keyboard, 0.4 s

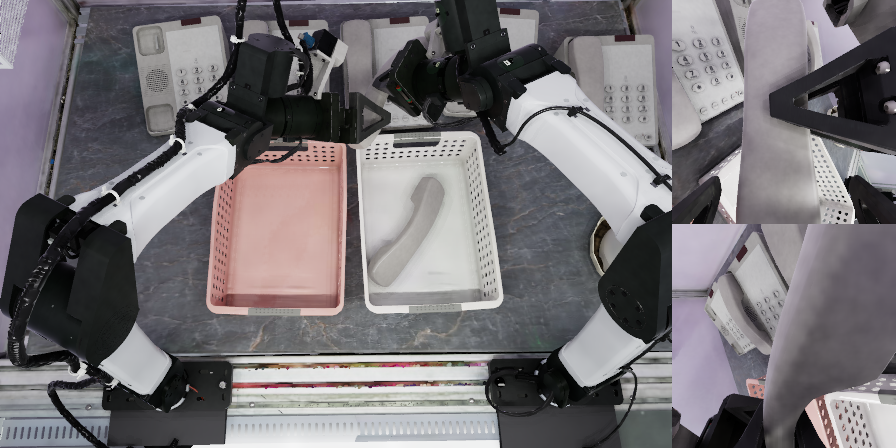R 61 617 412, -60 70 39, 64 71 -29, 19. L 32 626 365, 84 48 26, 54 -71 -44, 91. Camera 796, -1 95 30, 100 1 0

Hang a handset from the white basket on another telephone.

R> x19
